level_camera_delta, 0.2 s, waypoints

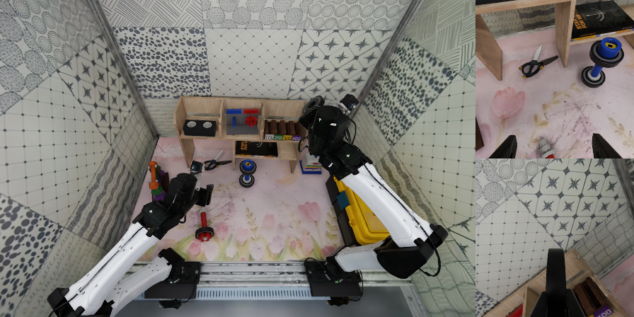R 265 397 523, 23 9 97, 77 59 -24, 16. L -125 630 375, 23 57 79, 96 1 -29, 68. Camera 881, 1 78 62, 100 -1 0

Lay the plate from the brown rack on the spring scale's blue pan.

R572508494516528531484 L500500500500500500501
